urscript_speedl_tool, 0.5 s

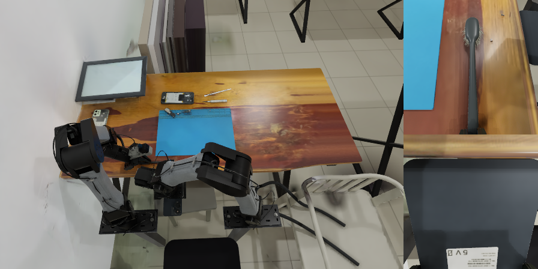R -127 893 270, 0 99 12, 100 -1 4, 73. L -238 874 399, 74 68 2, 3 -1 -100, 9. Camera 890, -1 85 52, 100 1 0

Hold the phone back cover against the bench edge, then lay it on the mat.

speedl(in_tool([0.000, 0.000, 0.000, 0.00, 0.00, 0.00]), a=5) # right
rq_move(70) # right
speedl(in_tool([-0.002, 0.006, -0.002, 0.00, 0.00, -0.02]), a=5) # left
rq_move(199) # left
